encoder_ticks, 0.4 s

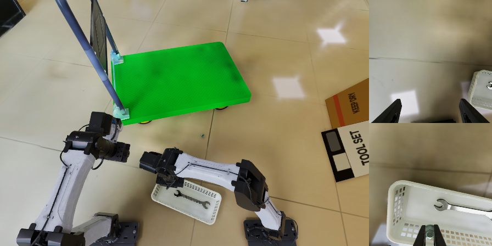R joints 68 123 107 -72 5 77, 172 77 94, 9 -1 -100, -16 -99 -1, 12. L joints -6 69 71 -73 2 3, 249 279 212, 32 -6 -94, -17 -99 1, 74. Camera -98 38 931, 56 -2 -83, -2 -100 1
2825,3450,3264,1230,2105,2923,12,1982,2837,2856,1223,2068,2086,74

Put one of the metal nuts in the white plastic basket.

2869,3503,3255,1310,2103,3035,0,1982,2837,2856,1223,2068,2086,74
